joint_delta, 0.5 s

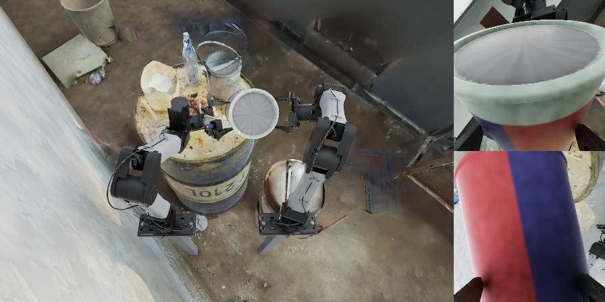R joints -19 107 85 -84 -71 41, 347 -169 1085, 22 92 -32, -87 3 -50, 92. L joints -14 88 42 31 58 58, 338 -9 1085, 30 -94 -14, -69 -12 -71, 92. Camera -195 -5 1842, 46 0 -89, -1 -100 -1

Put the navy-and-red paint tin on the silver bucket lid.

R430447412466466315500 L369537476638446534500
